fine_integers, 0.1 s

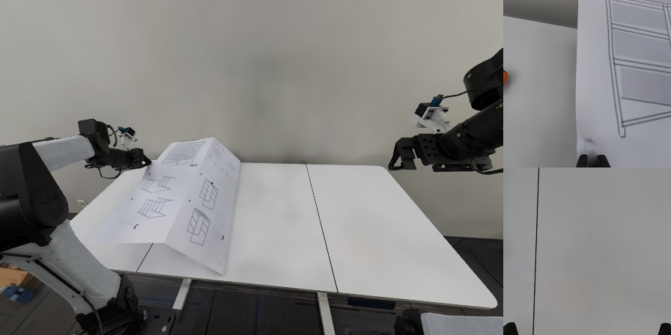R 282 -356 311, 48 -1 -88, -1 -100 1, 95. L 436 455 194, 72 -14 -68, 2 -98 21, 8. Camera -65 -14 567, 79 10 -61, 9 -100 -4
28237,-35620,31125,30362,-63,7803,9460,43567,45543,19398,27083,1483,11600,795

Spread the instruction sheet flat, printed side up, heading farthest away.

28233,-35615,31135,30363,-62,7807,9460,43775,47055,13547,27323,1088,11513,0
